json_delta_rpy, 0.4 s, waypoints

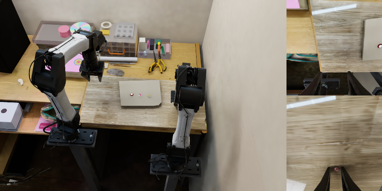R 296 -194 13, 0 0 -100, 20 -98 0, 23. L 255 217 133, -2 0 -100, 21 -98 -1, 50. Camera -445 -221 1056, 58 17 -80, 28 -96 0

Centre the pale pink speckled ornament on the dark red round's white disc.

{"right": {"rotation": {"roll": 0.1, "pitch": 0.0, "yaw": 0.0}, "grip": 0.21}, "left": {"position": {"x": -0.2, "y": 0.8, "z": 0.3}}}
